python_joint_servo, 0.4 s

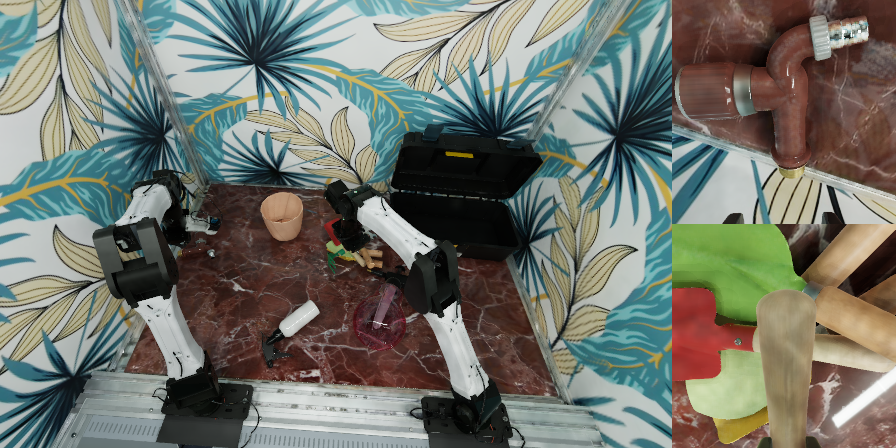R joints 38 138 134 -77 7 88, 410 -13 94, 17 0 -99, -77 -63 -14, 16. L joints 23 118 99 -60 -7 96, 398 494 91, 11 20 -97, -95 -28 -16, 38. Camera -101 20 817, 64 1 -77, 6 -100 3
right.servo_j([0.659, 2.411, 2.345, -1.348, 0.121, 1.539])
right.gripper.move(0.016)
left.servo_j([0.398, 2.056, 1.727, -1.050, -0.130, 1.676])
left.gripper.move(0.038)

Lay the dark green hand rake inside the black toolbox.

right.servo_j([0.529, 2.207, 2.242, -1.278, 0.074, 1.542])
right.gripper.move(0.000)
